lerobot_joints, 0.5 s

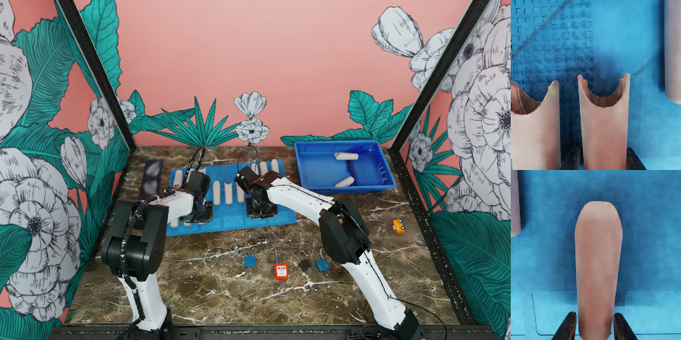R joints 44 141 120 -58 9 38, 392 34 27, 23 1 -97, 8 -100 1, 29. L joints -11 108 61 -24 -6 -13, 388 247 17, 34 3 -94, 6 -100 -1, 35. Camera -119 64 891, 64 -1 -77, -1 -100 1
{"right_j1.pos": 43.7, "right_j2.pos": 140.9, "right_j3.pos": 119.5, "right_j4.pos": -58.5, "right_j5.pos": 9.3, "right_j6.pos": 38.1, "right_grip.pos": 30, "left_j1.pos": -11.1, "left_j2.pos": 107.6, "left_j3.pos": 60.8, "left_j4.pos": -23.8, "left_j5.pos": -5.6, "left_j6.pos": -13.3, "left_grip.pos": 36}

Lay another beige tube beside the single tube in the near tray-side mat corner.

{"right_j1.pos": 41.9, "right_j2.pos": 133.9, "right_j3.pos": 126.1, "right_j4.pos": -65.5, "right_j5.pos": 9.1, "right_j6.pos": 42.8, "right_grip.pos": 35, "left_j1.pos": -10.5, "left_j2.pos": 96.5, "left_j3.pos": 67.2, "left_j4.pos": -33.4, "left_j5.pos": -6.0, "left_j6.pos": -12.4, "left_grip.pos": 44}
